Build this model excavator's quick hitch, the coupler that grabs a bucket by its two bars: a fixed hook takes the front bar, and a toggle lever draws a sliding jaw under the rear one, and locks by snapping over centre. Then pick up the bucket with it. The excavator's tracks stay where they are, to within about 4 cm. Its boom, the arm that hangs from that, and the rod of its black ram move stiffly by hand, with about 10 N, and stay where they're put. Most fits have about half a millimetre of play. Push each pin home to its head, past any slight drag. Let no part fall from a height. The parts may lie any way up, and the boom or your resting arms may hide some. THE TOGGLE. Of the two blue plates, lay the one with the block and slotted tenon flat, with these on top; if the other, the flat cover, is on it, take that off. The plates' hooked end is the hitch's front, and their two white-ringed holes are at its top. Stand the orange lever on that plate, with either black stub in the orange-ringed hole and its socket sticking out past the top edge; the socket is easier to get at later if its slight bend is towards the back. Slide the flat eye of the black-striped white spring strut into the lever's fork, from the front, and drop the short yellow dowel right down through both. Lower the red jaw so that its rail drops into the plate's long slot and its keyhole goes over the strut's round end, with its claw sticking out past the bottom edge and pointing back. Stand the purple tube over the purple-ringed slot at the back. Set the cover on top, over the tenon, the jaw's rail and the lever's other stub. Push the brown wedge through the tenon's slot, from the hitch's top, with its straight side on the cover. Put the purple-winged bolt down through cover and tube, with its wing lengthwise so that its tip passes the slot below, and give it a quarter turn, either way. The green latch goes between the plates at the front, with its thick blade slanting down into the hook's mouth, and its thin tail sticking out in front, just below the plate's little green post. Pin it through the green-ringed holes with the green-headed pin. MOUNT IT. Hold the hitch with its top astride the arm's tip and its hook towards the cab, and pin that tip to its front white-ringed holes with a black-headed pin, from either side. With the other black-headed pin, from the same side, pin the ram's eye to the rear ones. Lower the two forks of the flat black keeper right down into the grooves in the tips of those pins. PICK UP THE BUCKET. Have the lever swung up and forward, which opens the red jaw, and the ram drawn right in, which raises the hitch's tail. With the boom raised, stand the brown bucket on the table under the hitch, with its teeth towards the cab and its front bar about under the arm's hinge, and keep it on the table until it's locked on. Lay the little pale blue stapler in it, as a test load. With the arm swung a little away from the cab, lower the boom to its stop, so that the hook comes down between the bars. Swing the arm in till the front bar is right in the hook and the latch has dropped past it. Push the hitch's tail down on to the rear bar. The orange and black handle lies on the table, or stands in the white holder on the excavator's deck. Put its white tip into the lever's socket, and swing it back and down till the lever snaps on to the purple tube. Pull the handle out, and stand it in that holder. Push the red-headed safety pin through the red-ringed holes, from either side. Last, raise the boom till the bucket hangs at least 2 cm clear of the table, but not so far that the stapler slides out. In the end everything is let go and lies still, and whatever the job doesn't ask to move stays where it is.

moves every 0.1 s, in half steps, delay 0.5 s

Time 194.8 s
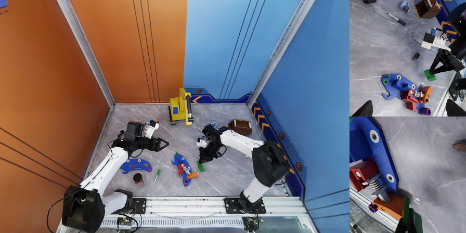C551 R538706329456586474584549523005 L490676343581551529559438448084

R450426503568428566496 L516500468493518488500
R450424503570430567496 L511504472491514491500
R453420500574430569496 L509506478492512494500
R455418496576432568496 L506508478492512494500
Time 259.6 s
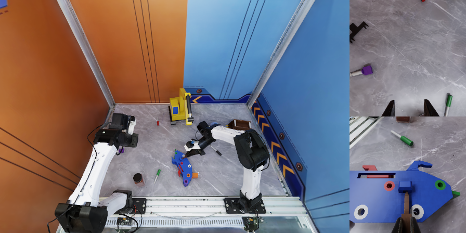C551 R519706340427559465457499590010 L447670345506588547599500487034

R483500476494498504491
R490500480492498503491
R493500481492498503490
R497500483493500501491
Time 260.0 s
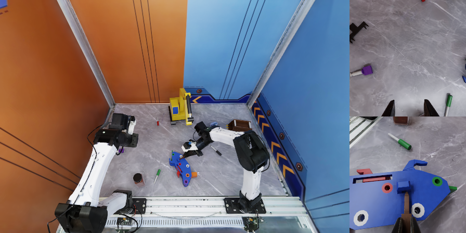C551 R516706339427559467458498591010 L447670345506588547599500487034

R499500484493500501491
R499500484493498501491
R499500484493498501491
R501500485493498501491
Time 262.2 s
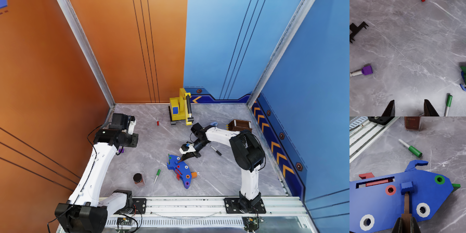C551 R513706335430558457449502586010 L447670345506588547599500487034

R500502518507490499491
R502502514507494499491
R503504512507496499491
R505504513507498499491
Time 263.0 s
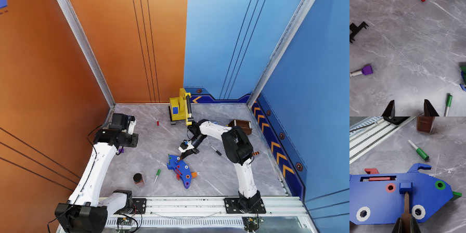C551 R512706336437556446436502577010 L447670345506588547599500487034

R503506508
R505504504
R502502505
R502502505
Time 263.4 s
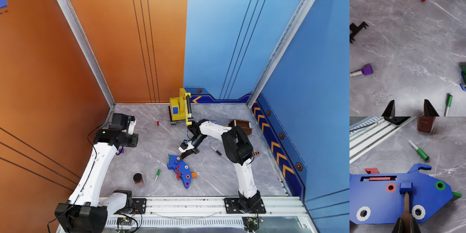C551 R512706337438557446435501576010 L447670345506588547599500487034

R503502504
hold
hold
hold
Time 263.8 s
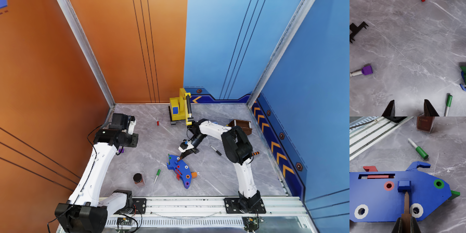C551 R512706337438558447435500576010 L447670345506588547599500487034

hold
R501502498500496500491
R501504494499494502491
R501502494499494502491
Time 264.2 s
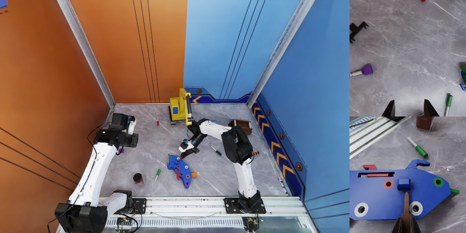C551 R512706338438558447435500576010 L447670345506588547599500487034

R503502495
R501502494
R501502494
R501502494
R501502494
R503502495
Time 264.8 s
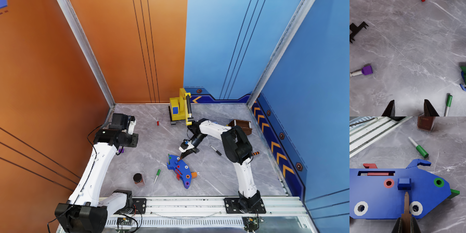C551 R512706338438558447434499575010 L447670345506588547599500487034

R503502495
R501502494
R503502495
R503502495
R502502496
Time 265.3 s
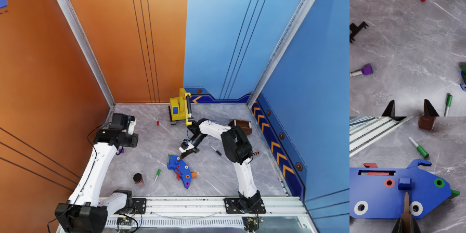C551 R512706338439558446433498574010 L447670345506588547599500487034

R502502496
hold
hold
hold
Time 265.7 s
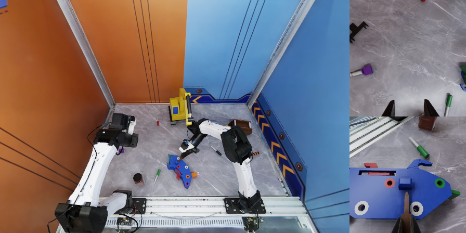C551 R513706338439558446433499574010 L447670345506588547599500487034

R499502497
R497502496
R494502495
R493502492
R493502492
R491502491
R491502491
R491502491
R491502491
R492502494505498498491
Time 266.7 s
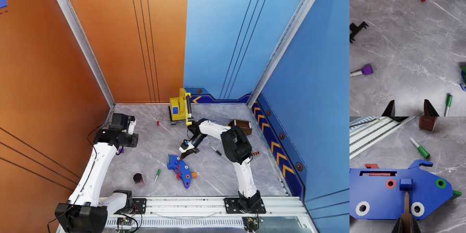C551 R513706337439557445433500574010 L447670345506588547599500487034

R492502494505498498491
R492502494507498499491
R486502491507498499491
R482502491507498499491
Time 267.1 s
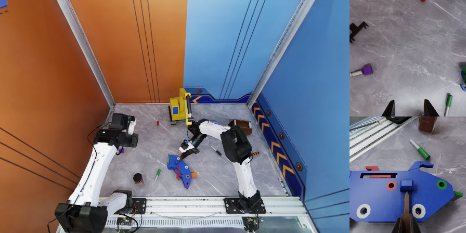C551 R512706337438556445434501575010 L447670345506588547599500487034

R477504487507498499491
R477504487505500498491
R477504487505500498491
R476504486
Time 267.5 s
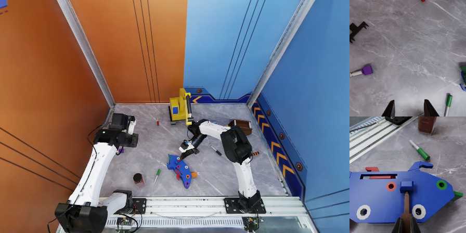C551 R512706336437555445435501576010 L447670345506588547599500487034

R480504486
R483504485504498500491
R489504490
R492504494
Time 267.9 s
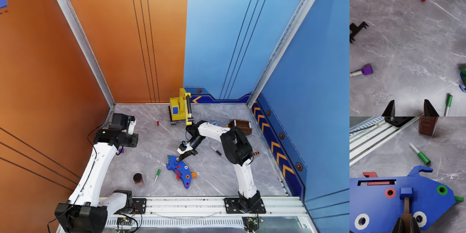C551 R510706334438556445434501575010 L447670345506588547599500487034

R495504497
R495504497
R495504497
R495504497
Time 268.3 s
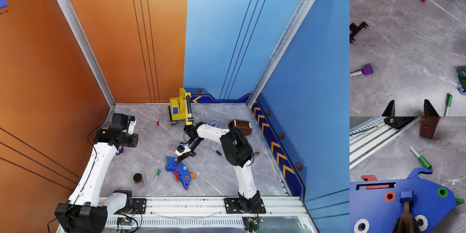C551 R507706332438556445434501575010 L447670345506588547599500487034

R495504497
R495504497
R495504497
R495504497
R495504497
R495504497
R495504497
R502504496503494499491
R510504494504490497491
R515502501502486496491
R521502508502484496491
R519504516500488496491
R518504522504492497491
R517504519
R516504519
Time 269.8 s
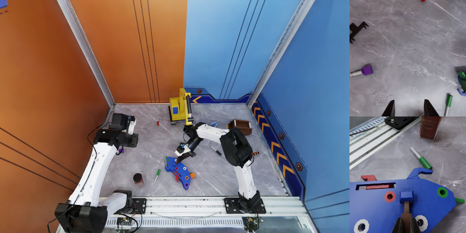C551 R507706331439556445433500574010 L447670345506588547599500487034

R515504520
R515504520
R515504520
R515504520
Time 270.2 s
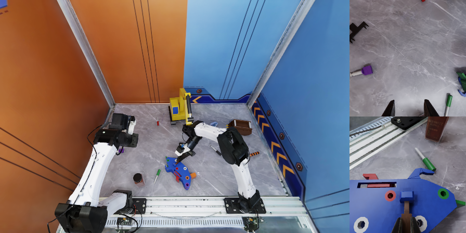C551 R507706331442556441429500570010 L447670345506588547599500487034

R513504519
R510504520
R510504520
R509504518
